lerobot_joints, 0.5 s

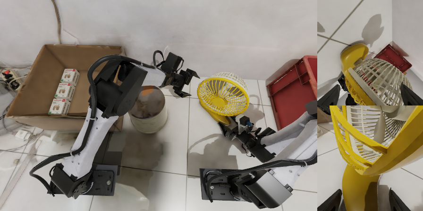R joints -47 162 38 65 -72 -59, 288 -334 26, 81 53 -26, 55 -83 3, 70. L joints -33 151 100 4 40 -96, 432 -156 117, 8 -82 -56, 68 -36 63, 88. Camera 49 -1 724, 41 2 -91, 3 -100 -1
{"right_j1.pos": -47.5, "right_j2.pos": 162.1, "right_j3.pos": 37.8, "right_j4.pos": 65.3, "right_j5.pos": -71.8, "right_j6.pos": -59.2, "right_grip.pos": 77, "left_j1.pos": -33.5, "left_j2.pos": 150.5, "left_j3.pos": 99.6, "left_j4.pos": 3.8, "left_j5.pos": 40.4, "left_j6.pos": -95.7, "left_grip.pos": 96}

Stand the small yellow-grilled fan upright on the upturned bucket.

{"right_j1.pos": -46.9, "right_j2.pos": 164.1, "right_j3.pos": 37.8, "right_j4.pos": 66.4, "right_j5.pos": -72.3, "right_j6.pos": -57.5, "right_grip.pos": 17, "left_j1.pos": -33.5, "left_j2.pos": 150.5, "left_j3.pos": 99.6, "left_j4.pos": 3.8, "left_j5.pos": 40.4, "left_j6.pos": -95.7, "left_grip.pos": 97}
